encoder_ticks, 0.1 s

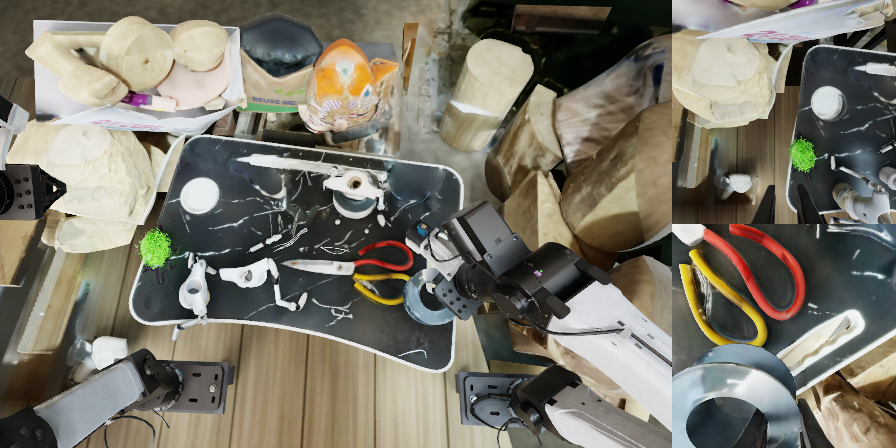R joints 35 70 46 -52 -2 -13, 188 -169 82, 17 17 -97, 75 -67 1, 23. L joints 29 76 82 -72 14 26, 271 416 238, 45 -1 -89, 0 -100 1, 17. Camera 68 -5 712, 32 4 -95, 4 -100 -3
2446,2844,2567,1455,2020,1898,23,2382,2910,2978,1224,2203,2348,17

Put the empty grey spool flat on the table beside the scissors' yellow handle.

2569,2736,2441,1447,2044,2006,7,2382,2910,2978,1224,2203,2348,17
